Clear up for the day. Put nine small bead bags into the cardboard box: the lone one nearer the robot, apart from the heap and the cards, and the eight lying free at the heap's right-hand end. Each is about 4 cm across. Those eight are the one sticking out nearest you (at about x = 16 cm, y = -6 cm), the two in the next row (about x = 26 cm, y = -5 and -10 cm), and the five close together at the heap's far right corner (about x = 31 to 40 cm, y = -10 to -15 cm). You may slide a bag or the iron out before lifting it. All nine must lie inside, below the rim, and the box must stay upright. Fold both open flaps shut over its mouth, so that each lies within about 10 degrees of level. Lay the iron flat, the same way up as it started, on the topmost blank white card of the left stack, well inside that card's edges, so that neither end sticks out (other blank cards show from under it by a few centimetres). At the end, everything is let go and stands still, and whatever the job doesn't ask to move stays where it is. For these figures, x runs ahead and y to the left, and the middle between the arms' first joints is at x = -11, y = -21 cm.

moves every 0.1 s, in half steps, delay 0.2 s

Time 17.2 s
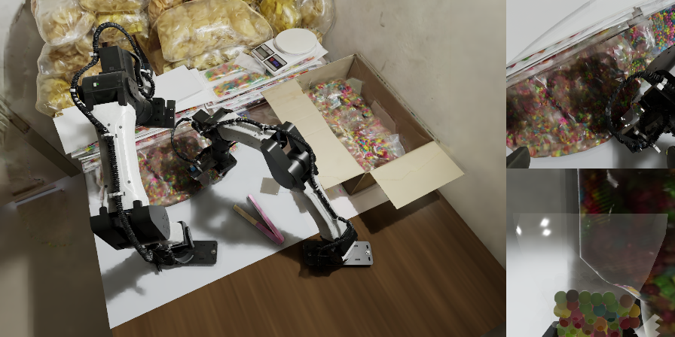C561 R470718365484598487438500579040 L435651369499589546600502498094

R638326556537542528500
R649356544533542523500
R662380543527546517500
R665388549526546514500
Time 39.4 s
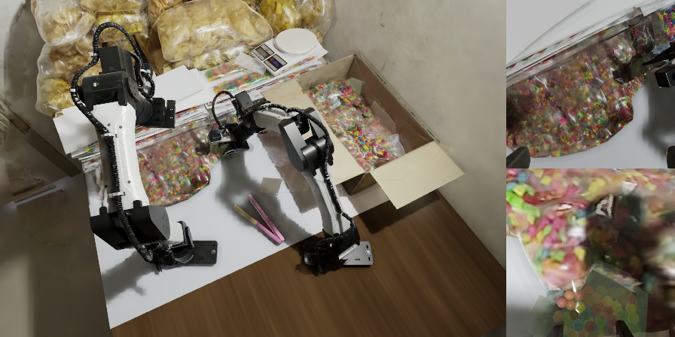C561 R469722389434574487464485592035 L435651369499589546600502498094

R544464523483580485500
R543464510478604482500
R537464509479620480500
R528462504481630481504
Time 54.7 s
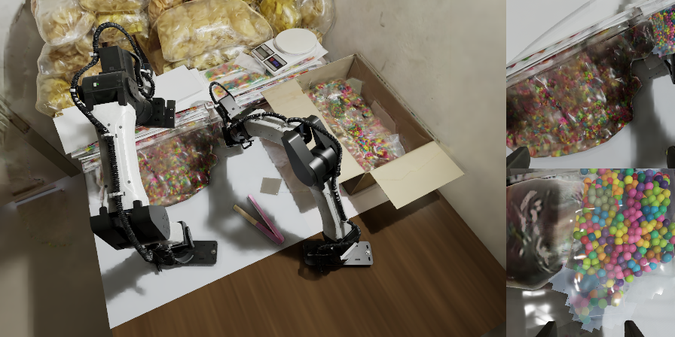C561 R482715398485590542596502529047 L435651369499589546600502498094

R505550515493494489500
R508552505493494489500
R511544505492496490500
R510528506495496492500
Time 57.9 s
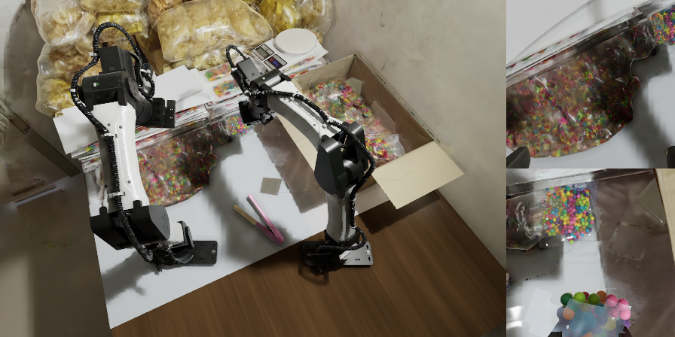C561 R503681394492591540597498523033 L435651369499589546600502498094

R672472492504500500500
R665472497506498501500
R661470499508498503500
R658466504511496502500
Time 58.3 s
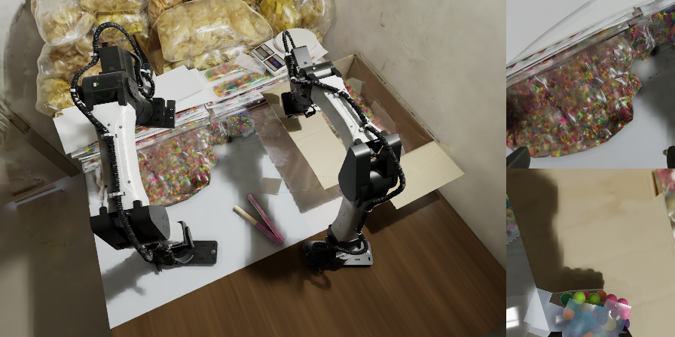C561 R538678395497593538599498514033 L435651369499589546600502498094

R656468503511496502500
R659466510514498500500
R661464518517500499500
R652476532521502497500
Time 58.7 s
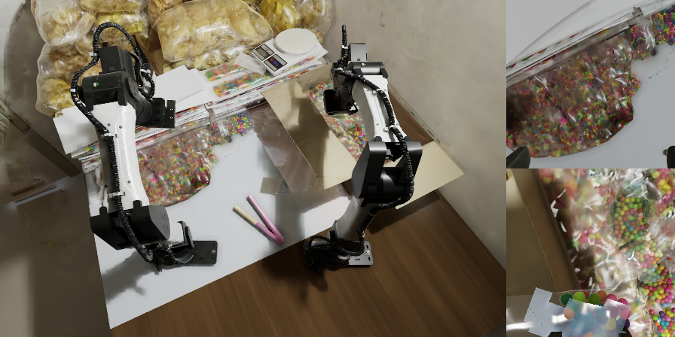C561 R564678396499593538600498508033 L435651369499589546600502498094

R646492546522504495500
R613538545519502496500
R589568546519500496500
R549592535515498498500
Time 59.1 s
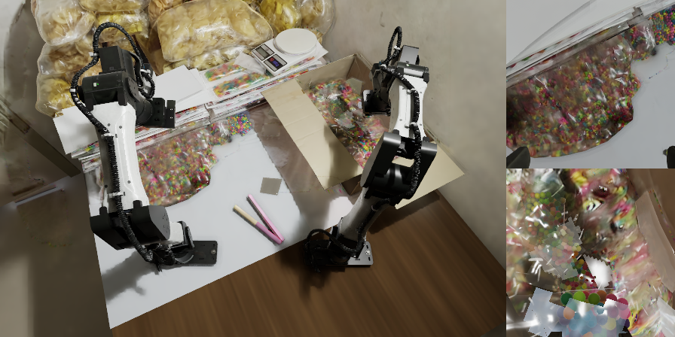C561 R594682397502592539600498499033 L435651369499589546600502498094

R523612524509498501500
R510588522509498501500
R508560524510498499500
R511516528515500498500
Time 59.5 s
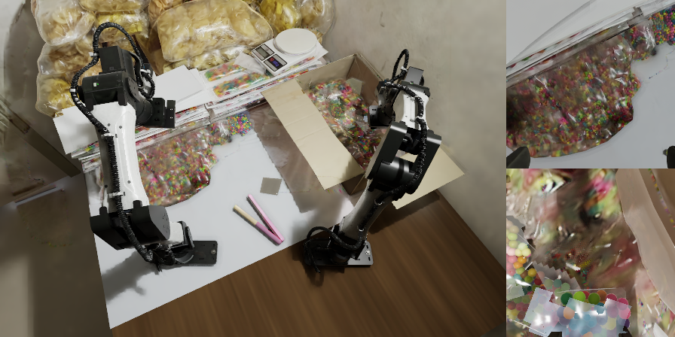C561 R598699396501594535600500498033 L435651369499589546600502498094

R511494531517500496500
R510486525515500498500
R508486521513500499500
R505488518513500499500
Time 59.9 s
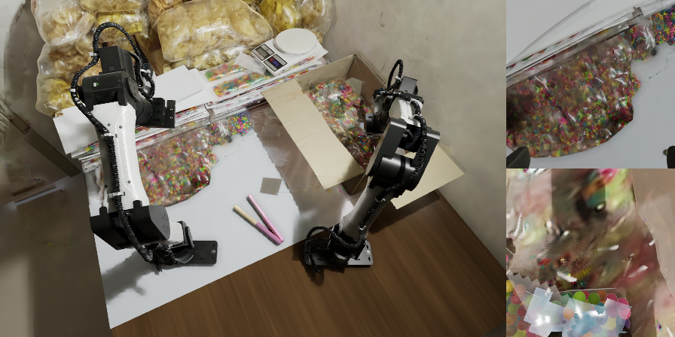C561 R599706397501593536600500498033 L435651369499589546600502498094

R505488518511500497500
R503490514510500499500
R503488511507500500500
R501492506
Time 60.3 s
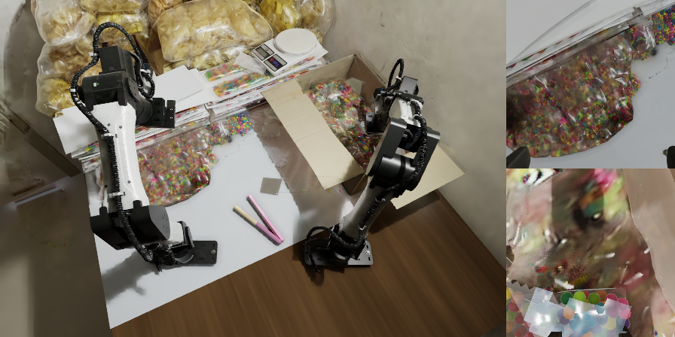C561 R599705398501592538600499498033 L435651369499589546600502498094

R499494502
R500494500
R498496499
R498496499
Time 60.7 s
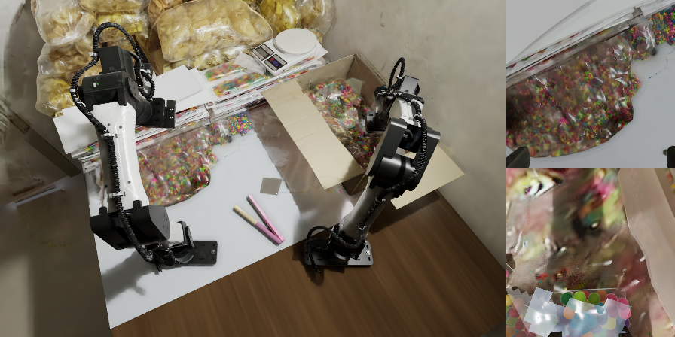C561 R600705399501592540600500498033 L435651369499589546600502498094

R498496499
R498496499
R498496499
R498496499
R500494500
R500494500
R500496500
R500496500
R500496500
R500496500
R500496500
R500496500
R497498493497500501514
R494502487494498501512
R488486478491498504508
R481472469487496506500
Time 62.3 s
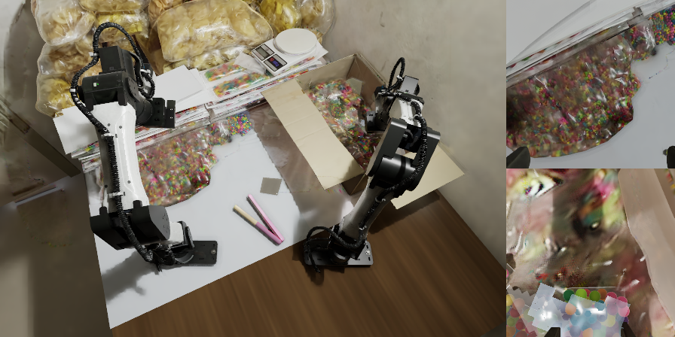C561 R600704399501591540600499498045 L435651369499589546600502498094

R481428474490496505500
R483388485497496505500
R469358500506496501500
R451354502510496499500
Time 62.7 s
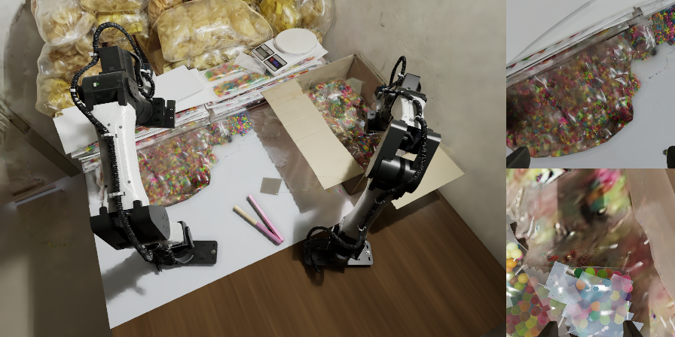C561 R598697397500593538600501498045 L435651369499589546600502498094

R412388497506494501500
R376422498505492503500
R345464490500492504500
R337488485498494503500
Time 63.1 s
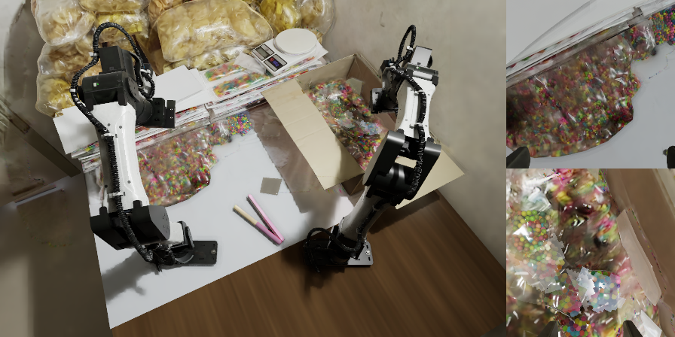C561 R588675400499588547600499503045 L435651369499589546600502498094

R336510480496496502500
R341518483497498501500
R344516492501500498500
R346508500507500497500
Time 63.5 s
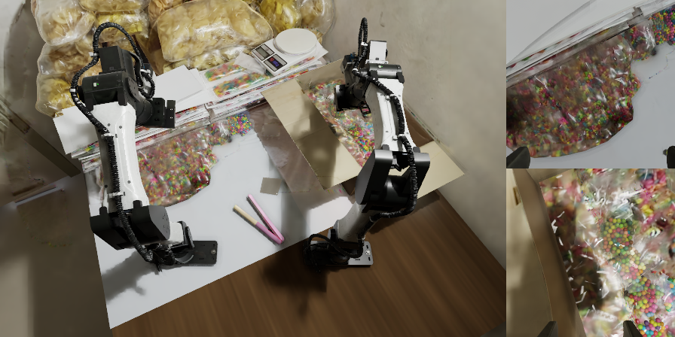C561 R561672397491588548599503513045 L435651369499589546600502498094

R346502505509500496500
R347500508511500497500
R341498521514496500500
R331494536519494503500
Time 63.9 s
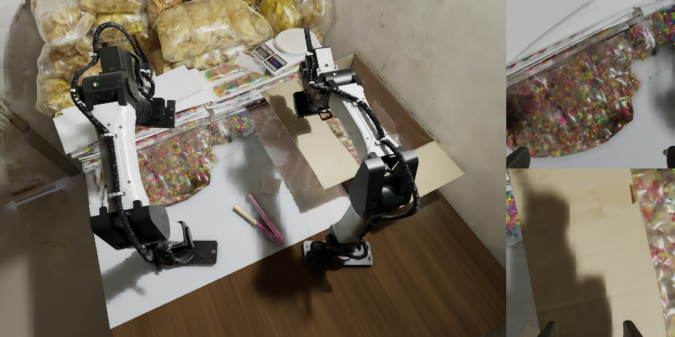C561 R532672393486587547597503523045 L435651369499589546600502498094

R337504556528490508500
R346514564535486512500
R391556564538484512500
R424602556536482511500
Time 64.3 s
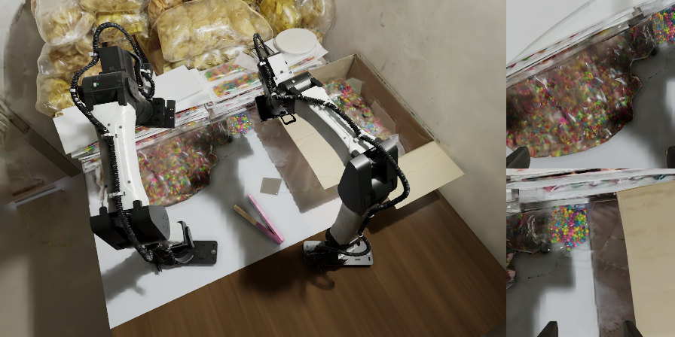C561 R502672394476582552593505535045 L435651369499589546600502498094

R468670544520486498500
R487692539510486495500
R479664560504492493500
R470642574500494493500
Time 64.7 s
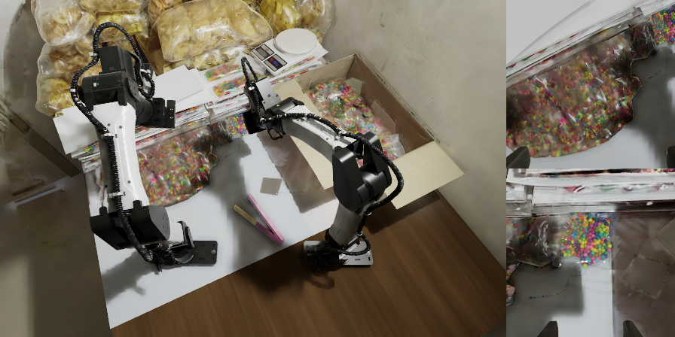C561 R497691395472579555591504541045 L435651369499589546600502498094

R471594576500498496500
R473556573
R478518557509500501500
R483508542509500501500
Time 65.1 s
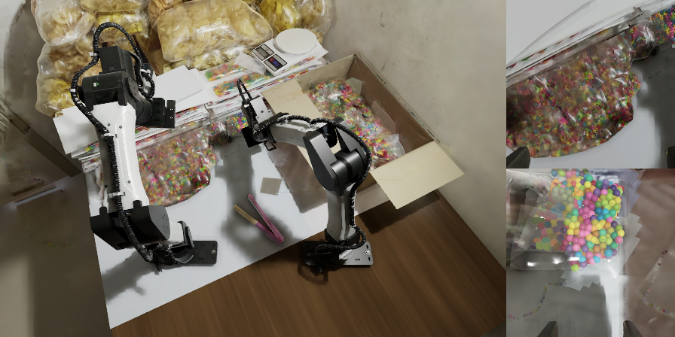C561 R495715401475584549590501543045 L435651369499589546600502498094

R491512530507500500500
R494516525
R495518523
R496520521
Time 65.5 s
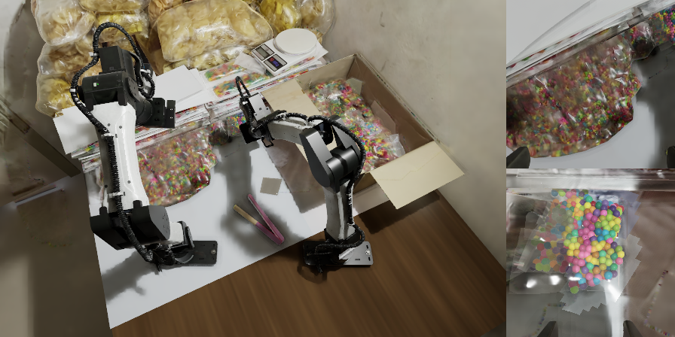C561 R494714404474582551590502543045 L435651369499589546600502498094

R497516519
R499506516
R500496512
R500494507
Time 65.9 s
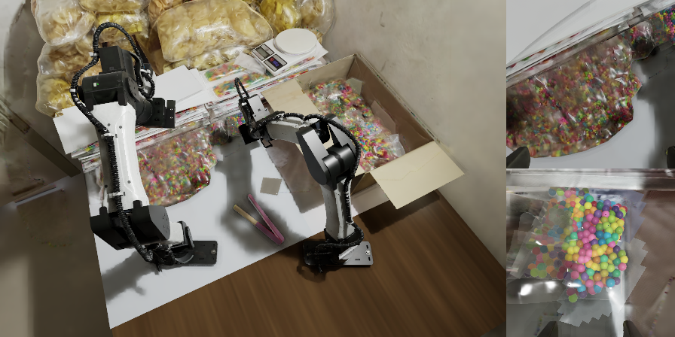C561 R493717406474582551590501544045 L435651369499589546600502498094

hold
hold
hold
R500510507497502498500
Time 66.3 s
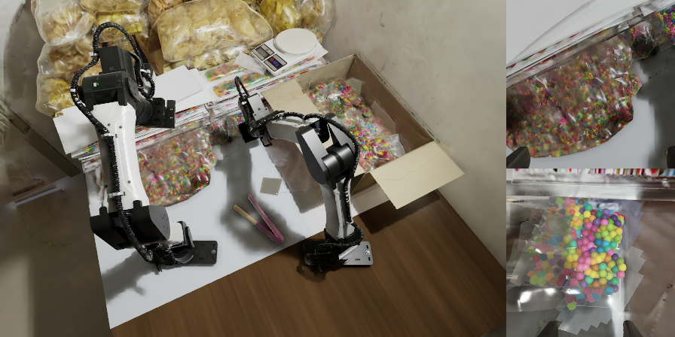C561 R493716407473581552590501544045 L435651369499589546600502498094

R499520513495502497500
R496532521493502496500
R500546519492502495500
R501546513492502495500
R501542506492502495500
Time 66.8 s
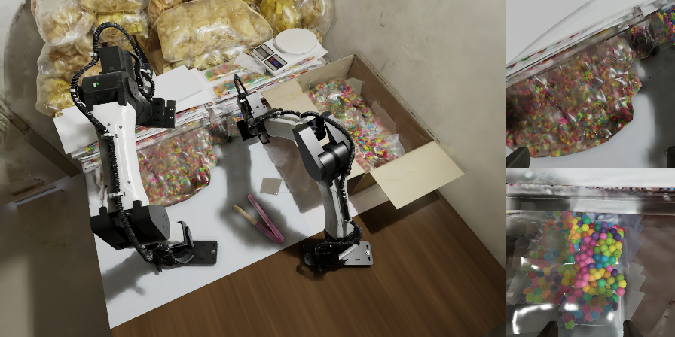C561 R491718410473581553590501544045 L435651369499589546600502498094

R502528501495500497500
R501518498
R502510497
R502510497
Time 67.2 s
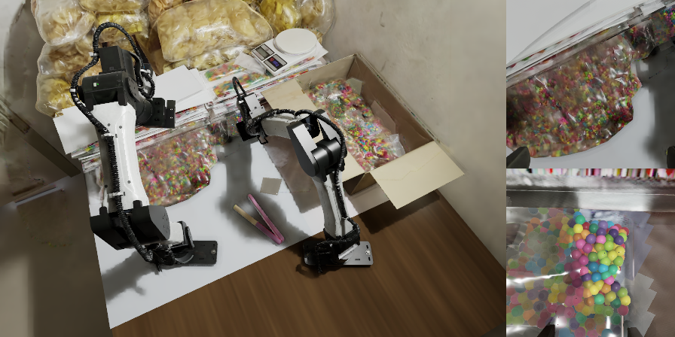C561 R491723412475582551590501543045 L435651369499589546600502498094

R502510497
R502510497
R502508497497500498495
R502508497498500499495
R501504498498500499492
R502502497498500499492
R502502497498500499492
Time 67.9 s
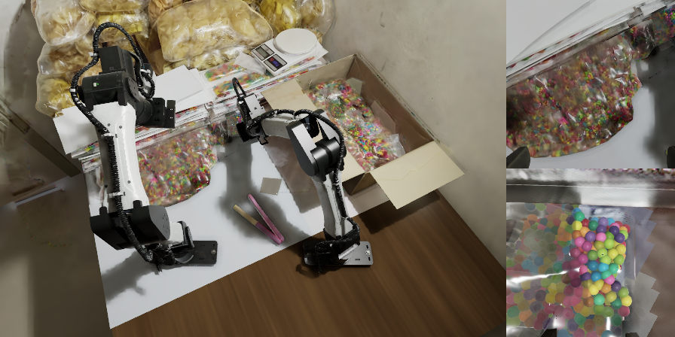C561 R491724412475583551590501543040 L435651369499589546600502498094

R501502498498500499492
R501502498498500499492
R501502498498500499492
R502502497498500499495
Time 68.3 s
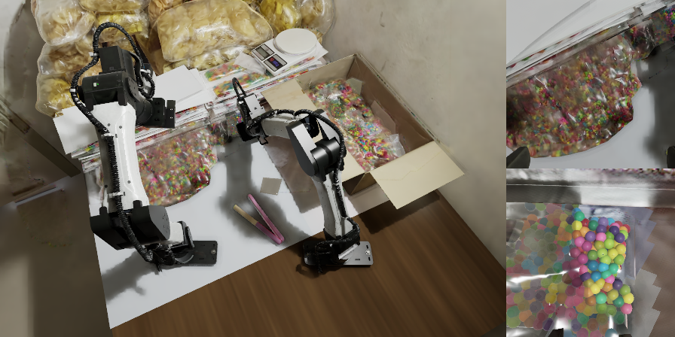C561 R491724412475583551590501543033 L435651369499589546600502498094

R502502497498500499506
R511488479493502496500
R520476461488504493500
R530438441486508492500
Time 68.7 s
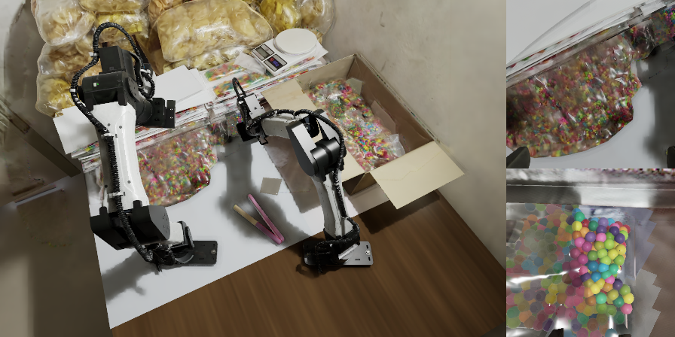C561 R491724412475583551590501543033 L435651369499589546600502498094

R538396425486510492500
R537350419491514492500
R535318425498518496500
R530310434503516499500
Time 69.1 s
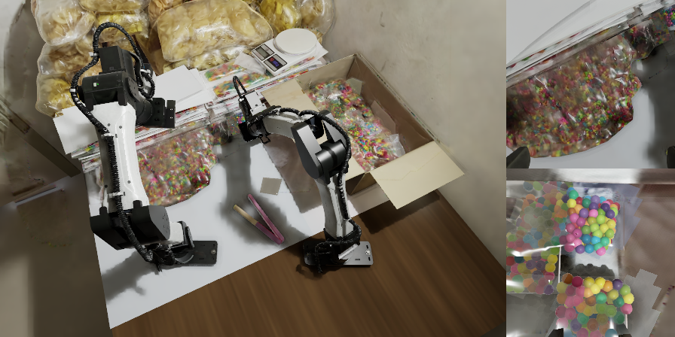C561 R496715406480586546592499540033 L435651369499589546600502498094

R527308442505514503500
R550334454505512503500
R574360461505512503500
R616404473502514501500
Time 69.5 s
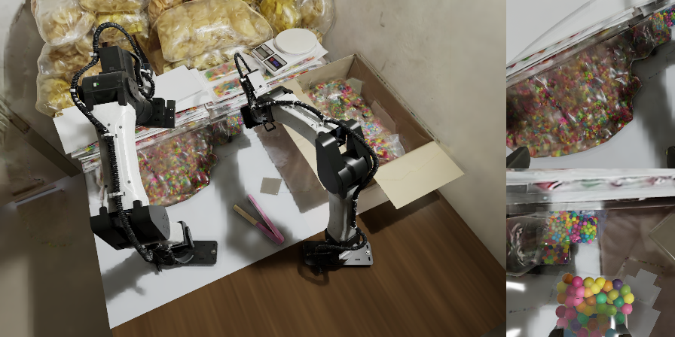C561 R498690402481584550593499536033 L435651369499589546600502498094

R651432489502514501500
R669456497501514503500
R668478492499508502500
R657496487496504502500
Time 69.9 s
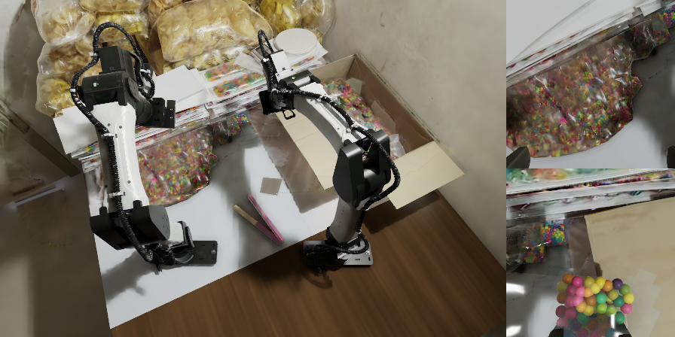C561 R516675403486582555597499526033 L435651369499589546600502498094

R647500488496500502500
R645496492498500503500
R642490492500500504500
R643486502504502505500
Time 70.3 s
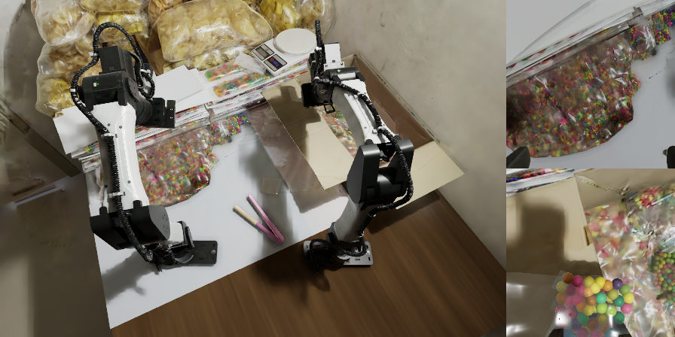C561 R551675407494583555599498513033 L435651369499589546600502498094

R643484517510504504500
R629498531513504501500
R615520542516504501500
R581562537513502501500
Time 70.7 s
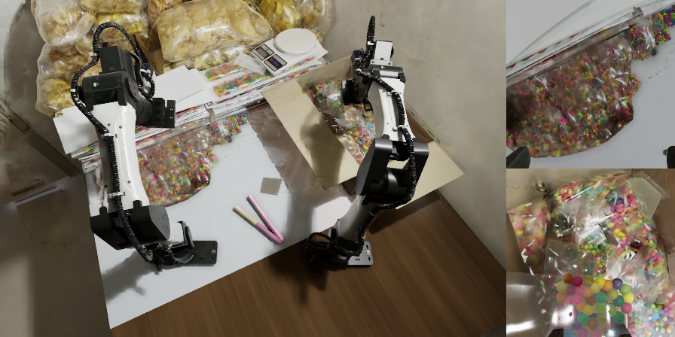C561 R577674408499583556600498504033 L435651369499589546600502498094

R559590534513500501500
R523618517507498504500
R502630508503498507500
R491602506503496507500
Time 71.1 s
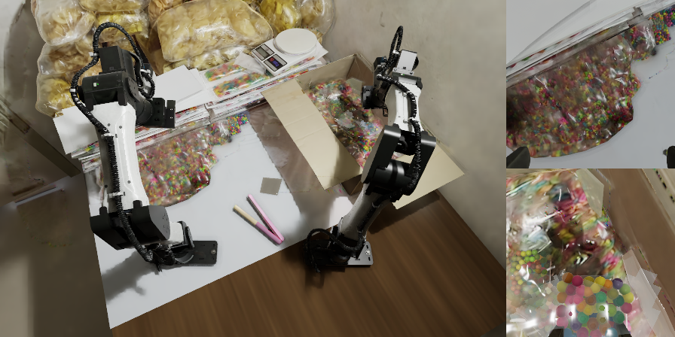C561 R594689410504583556600498497033 L435651369499589546600502498094

R490570508506496506500
R492528514510496504500
R491508511510496504500
R490502508510496504500
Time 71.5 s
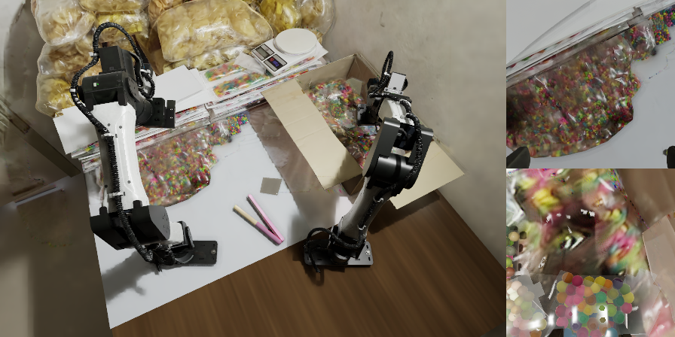C561 R594704409502585552600499497033 L435651369499589546600502498094

R489504503507496504500
R487506501506496506500
R487506499504496505500
R488504497504498505500
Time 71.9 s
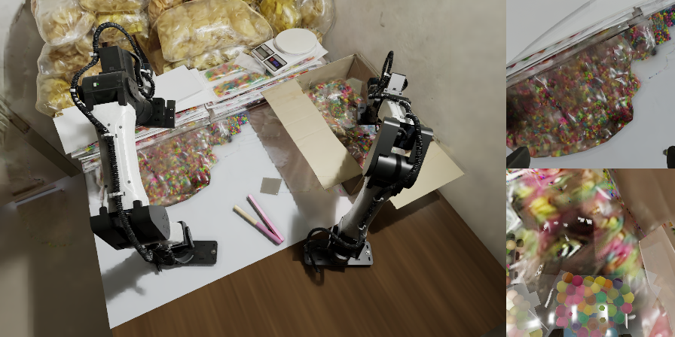C561 R594703410503584554600499497033 L435651369499589546600502498094

R493498500
R496492502
R498488503
R499490502
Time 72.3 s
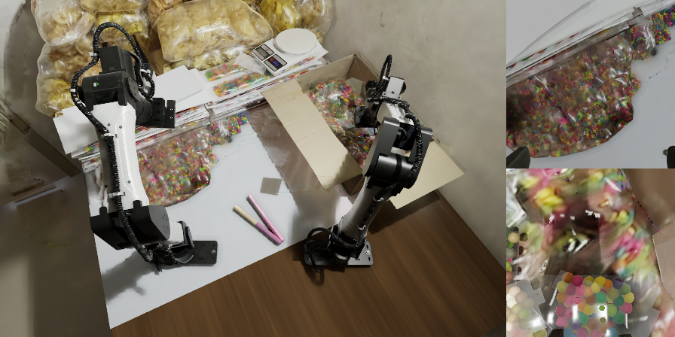C561 R593705410500584555600501498033 L435651369499589546600502498094

R500490500
R500492500
R498492499
R498492499
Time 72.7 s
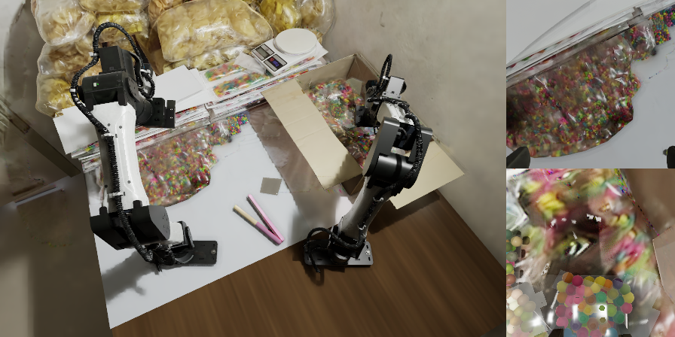C561 R593705410500583556600501498033 L435651369499589546600502498094

R500492500
R500492500
R498494499
hold
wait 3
